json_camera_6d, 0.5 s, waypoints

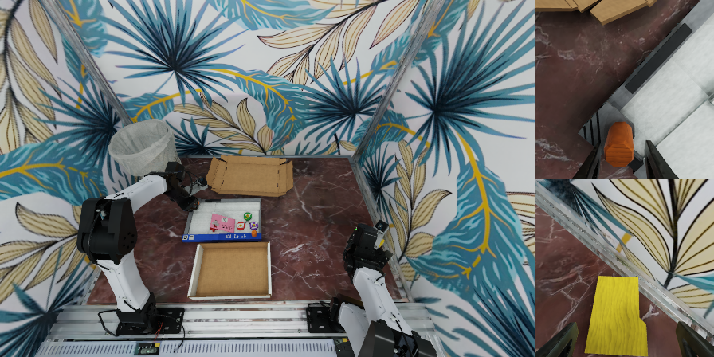R 396 245 733, 69 1 72, 63 48 -61, 89. L -333 116 878, 17 46 87, 69 58 -44, 38. Camera 798, 1 -62 -78
{"right": {"position": [0.396, 0.245, 0.733], "rotation": [0.357, -0.875, -0.328, 0.630, 0.485, -0.607], "gripper": 0.089}, "left": {"position": [-0.333, 0.116, 0.878], "rotation": [0.702, -0.677, 0.218, 0.691, 0.576, -0.437], "gripper": 0.038}}

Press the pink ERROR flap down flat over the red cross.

{"right": {"position": [0.397, 0.245, 0.732], "rotation": [0.354, -0.876, -0.328, 0.631, 0.482, -0.608], "gripper": 0.090}, "left": {"position": [-0.322, 0.074, 0.809], "rotation": [0.672, -0.713, 0.199, 0.712, 0.549, -0.438], "gripper": 0.044}}
